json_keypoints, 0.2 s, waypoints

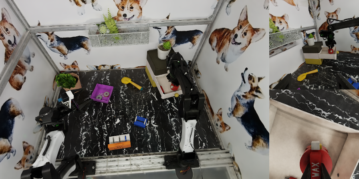R 471 -341 148, 20 -30 -93, -84 -55 -1, 16. L 295 200 333, 53 -84 15, -82 -55 -17, 76. Camera -110 -26 954, 56 -3 -83, -6 -100 -1
{"right": {"points": [446.9, -305.9, 259.7, 485.9, -331.6, 147.8, 456.2, -351.1, 147.6]}, "left": {"points": [231.1, 300.2, 315.4, 255.5, 173.8, 324.9, 333.7, 226.2, 341.2]}}

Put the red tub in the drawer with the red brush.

{"right": {"points": [448.0, -305.4, 252.5, 479.4, -334.3, 139.9, 462.6, -345.3, 139.9]}, "left": {"points": [230.7, 300.1, 315.7, 255.6, 173.6, 325.1, 333.9, 226.7, 341.5]}}
